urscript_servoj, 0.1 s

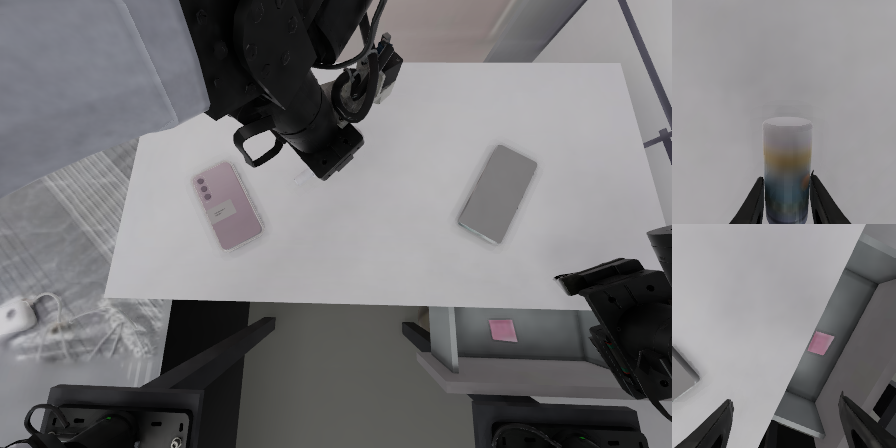R joints 16 71 44 -61 16 82, 196 -301 235, 12 -25 -96, -91 -41 -1, 75. L joints -34 126 107 -54 5 14, 405 20 237, 20 -24 -95, -75 -66 1, 32. Camera 229 7 553, 21 2 -98, 3 -100 -1
servoj([0.2806, 1.2399, 0.7667, -1.0569, 0.2841, 1.4271]) # right
rq_move(46) # right
servoj([-0.5941, 2.2051, 1.8623, -0.9363, 0.0949, 0.2459]) # left
rq_move(167) # left

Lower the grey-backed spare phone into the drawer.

servoj([0.4831, 1.3355, 0.7882, -0.8654, 0.6179, 1.3177]) # right
rq_move(16) # right
servoj([-0.7040, 1.9701, 1.6225, -0.8613, 0.1031, 0.2300]) # left
rq_move(255) # left
